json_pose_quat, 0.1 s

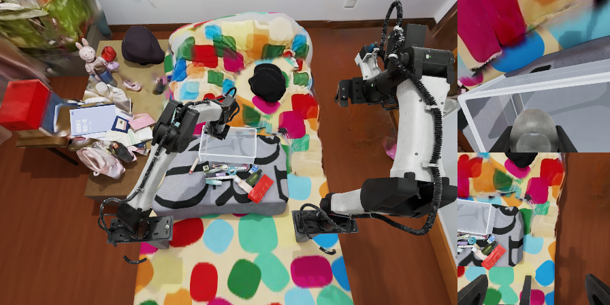R 273 -352 474, 47 1 -88, 1 -100 0, 94. L 432 64 69, 23 16 -96, -35 -91 -24, 39. Camera -174 21 996, 48 -2 -88, -4 -100 0
{"right": {"position": [0.273, -0.352, 0.474], "rotation": [0.003, -0.970, -0.007, -0.242], "gripper": 0.094}, "left": {"position": [0.432, 0.064, 0.069], "rotation": [0.103, -0.971, 0.190, -0.099], "gripper": 0.039}}

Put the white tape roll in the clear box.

{"left": {"position": [0.443, 0.067, 0.050], "rotation": [0.103, -0.968, 0.198, -0.112], "gripper": 0.028}}
